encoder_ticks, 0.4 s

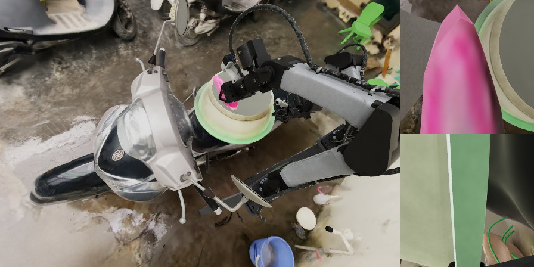R joints -24 161 43 32 -77 7, 263 -168 843, 42 88 -22, -15 -18 -97, 16. L joints -1 87 62 -42 1 2, 347 219 1106, 39 -3 -92, -7 -100 0, 48. Camera 96 627 1621, 27 -41 -87, -50 -83 23
1773,3883,2538,2413,1172,2131,16,2034,3035,2750,1571,2057,2076,48

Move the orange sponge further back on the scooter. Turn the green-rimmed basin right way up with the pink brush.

1775,3882,2537,2431,1171,2131,0,2034,3035,2750,1571,2057,2076,46
